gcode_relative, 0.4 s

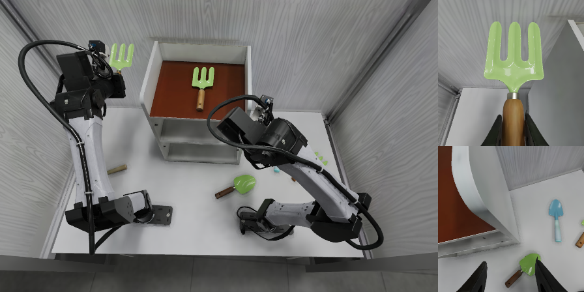R 188 -122 339, 71 -2 -71, -18 -97 -15, 49. L 316 293 387, 85 3 -52, 6 -100 3, 22. Camera -183 -45 904, 49 2 -87, 7 -100 2

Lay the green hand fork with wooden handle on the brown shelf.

T1 G91 G1 X-3.3 Y-35.6 Z-26.8 A0.3 B0.7 C-4.9 S50.2
T2 G91 G1 X0.0 Y-27.5 Z34.6 A0.3 B-1.3 C-1.2 S0.0
